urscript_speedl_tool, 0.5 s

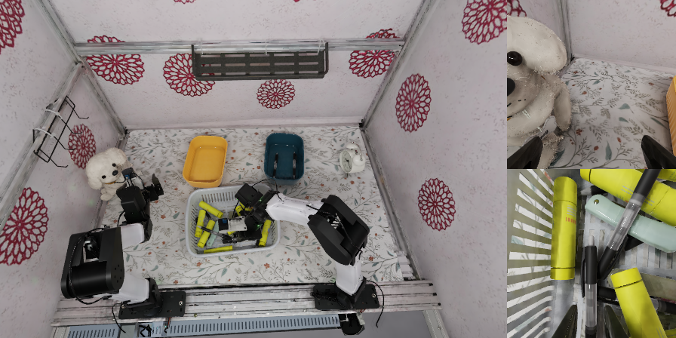R -43 914 320, -46 87 -18, -19 11 98, 25. L -402 821 493, -31 30 90, 94 -1 33, 92. Camera 951, 1 83 55, 100 -1 0

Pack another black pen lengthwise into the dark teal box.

speedl(in_tool([0.000, -0.001, 0.001, 0.01, -0.01, 0.00]), a=5) # right
rq_move(182) # right
speedl(in_tool([0.000, 0.000, 0.000, 0.00, 0.00, 0.00]), a=5) # left
rq_move(0) # left
